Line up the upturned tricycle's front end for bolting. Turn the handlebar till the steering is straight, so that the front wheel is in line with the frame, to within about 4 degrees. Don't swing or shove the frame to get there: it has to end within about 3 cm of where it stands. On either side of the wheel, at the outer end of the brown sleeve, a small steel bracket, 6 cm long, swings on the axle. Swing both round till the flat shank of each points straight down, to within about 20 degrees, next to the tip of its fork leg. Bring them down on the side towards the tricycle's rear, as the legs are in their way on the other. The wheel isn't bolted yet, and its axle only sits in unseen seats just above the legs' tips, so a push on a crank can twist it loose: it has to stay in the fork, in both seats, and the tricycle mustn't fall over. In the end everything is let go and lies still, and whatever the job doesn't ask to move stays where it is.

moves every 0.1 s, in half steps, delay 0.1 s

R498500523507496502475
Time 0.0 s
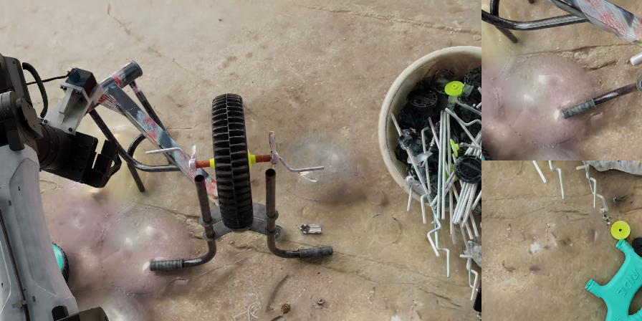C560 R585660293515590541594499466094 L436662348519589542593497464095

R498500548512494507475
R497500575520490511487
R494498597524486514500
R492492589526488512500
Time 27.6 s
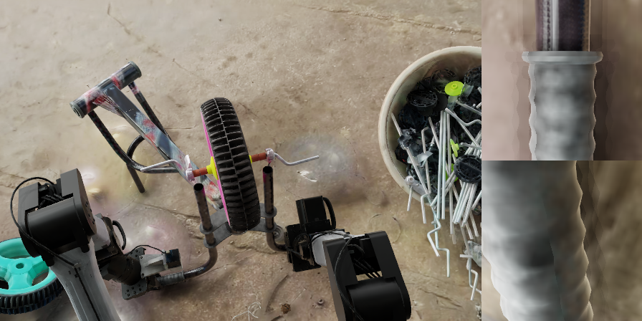C560 R520780355471590532517538409018 L442782333543590503523493403024

R470428592526454512500 L539476451500454492500
R466428592526454512500 L543476451500454492500
R464428590526454512500 L546478455502454491500
R464428590526456514500 L548478461502456491500
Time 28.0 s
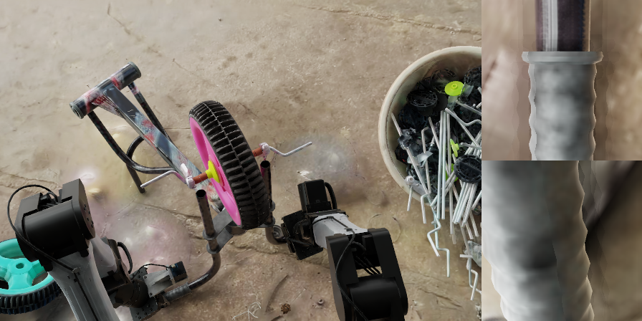C560 R518780360465591523537536414018 L446781323540591512542493410024

R463428586524458514500 L550480468504458491500
R464428582524462514500 L547482475504460491500
R464432576524466514500 L546484480506464490500
R468438568524472514500 L540488487506468490500
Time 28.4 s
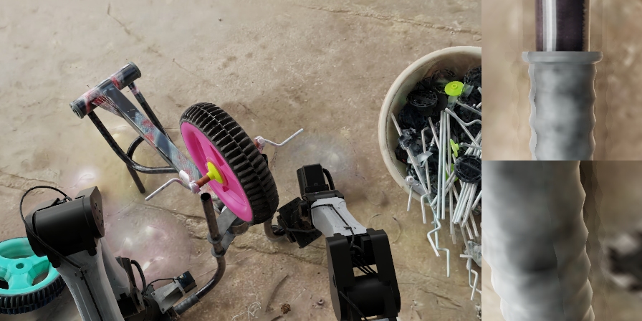C560 R515780366460591514554535423018 L453780314536591519560493420024

R473446561522476513500 L533490491506472490500
R478458549520484511500 L523492500506478490500
R482466540518490512500 L516494504504484491500
R484468535516494512500 L510494508504488493500
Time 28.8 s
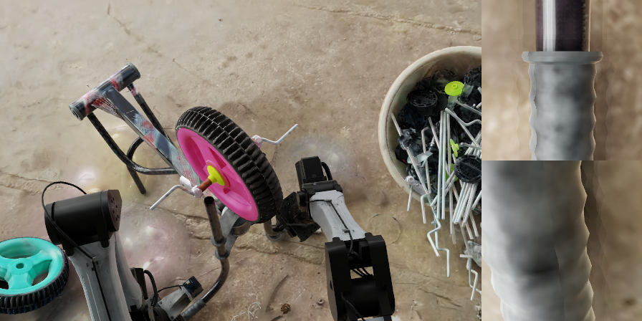C560 R515780368459591511559536428018 L456781312535591522566493425024

R485474531513496511500 L508492508504490493500
R487480528513496511500 L507494504502490493500
R488482526511498510500 L505494505502490493500
R489488521511498510500 L505494505502490493500
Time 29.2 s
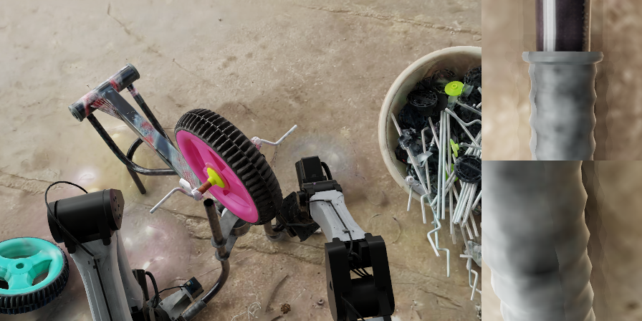C560 R515780368459591511560536428018 L457781312535591522566493425024

R491492519508498508500 L505494505500490494500
R491494519508498508500 L505494505500490494500
R490496517508498508500 L506494507500490494500
R491498515508498508500 L506494507502490493500
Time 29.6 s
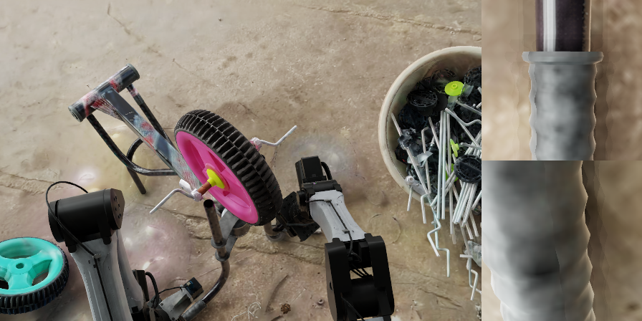C560 R515780368459591510560535428018 L457782311535591523566493425024

R491498515508498508500 L506494507502490493500
R491498515508498508500 L506494507500490494500
R491498515508498508500 L505494505500492494500
R491498515508498508500 L505496503500492494500
R491498515508498508500 L505496503500492494500
R491500515508498508500 L507496502500492494500
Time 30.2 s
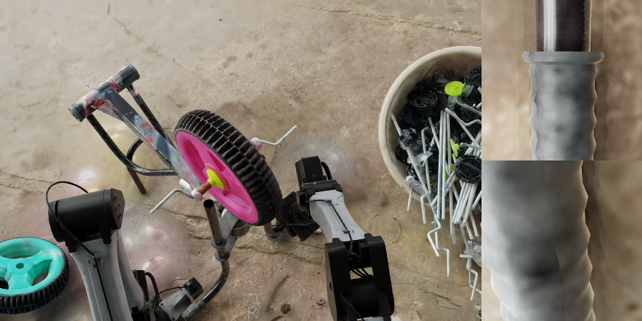C560 R515780368459591510560535428018 L457782311535591523566493426024

R491500515508498508500 L505496503498492494500
R491498515506500507500 L505496503498494494500
R491500513506500507500 L505496503499494496500
R493498514505500505500 L503496505501496496500
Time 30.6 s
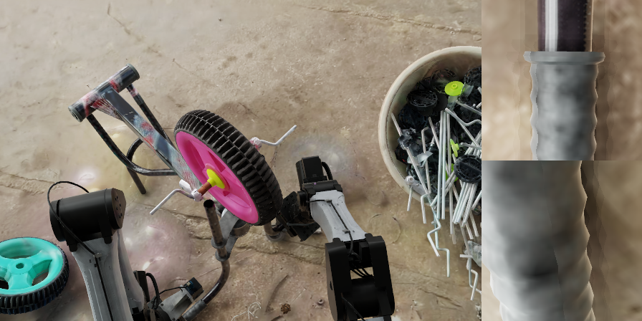C560 R515780368458590511560536429018 L457782311535591523567493426024

R493498512505500505500 L503496505501496496500
R493498512505500505500 L502496506
R495498512505500503500 L502496506
R495500512 L502496506
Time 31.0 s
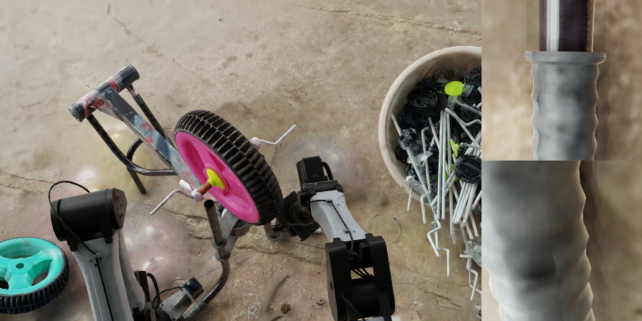C560 R514780368457590511560537429018 L457782311536591523568492427024

R495498512 L502496506
R495498512 L502496506
R495498512 L502496506
R495498512 L502496506
R495498512 L502496506
R495498512 L500496506
R495498512 L500496506
R495500512 L502496506
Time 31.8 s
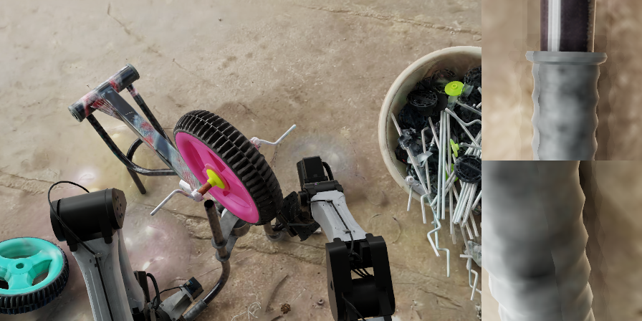C560 R514780368457589511560538429018 L457781311536590523569491428024

R495500512 L502498506
R495498512 L500498506
R501500498504502501540 L498498499502502501540
R506500484504502501540 L497500488502502501540
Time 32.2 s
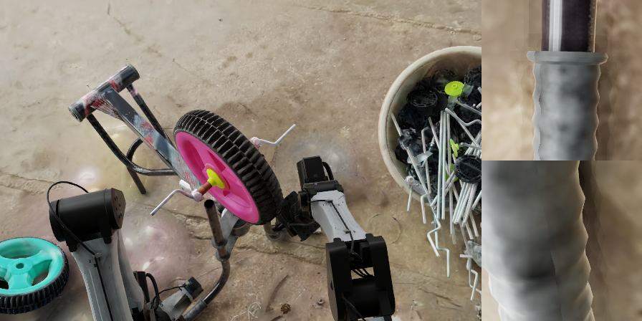C560 R514781369456589512560539430026 L458781311538589524570489430032

R514490476499504498540 L487498483503506510540
R500500500500500500519 L500500500500500500532
R500500500500500500511 L500500500500500500523
R504506501 L494506502502506506508
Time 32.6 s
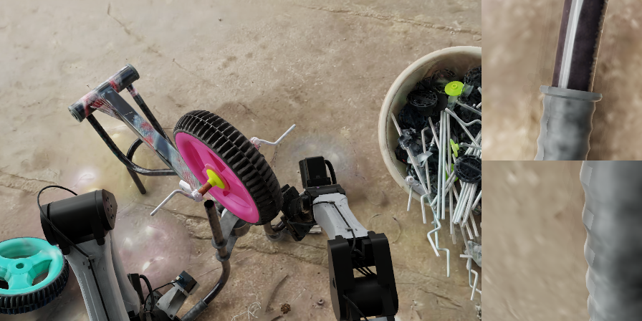C560 R511778374448583520556551435075 L461776314548582532577479439093

R507510488494500493500 L486516493500512516500
R508508490494500493500 L481524484498518523500
R508508490494500493500 L481528482497520528500
R508508490494500493500 L480528480497522530500
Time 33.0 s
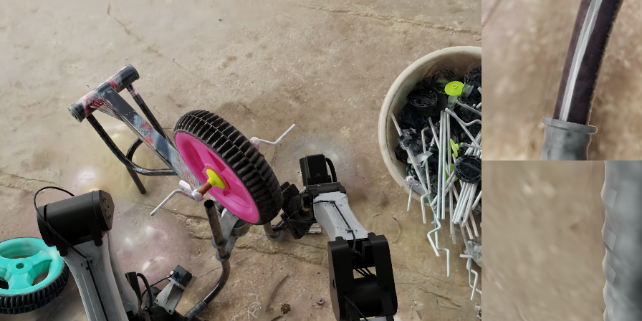C560 R511778374447583520556552435075 L462774316551578535578476442093

R507510488494500491500 L478530481497522530500
R508510490494500491500 L477530481497520530500
R508508490494500491500 L477528483497518530500
R505508488496500493500 L479524483499516527500
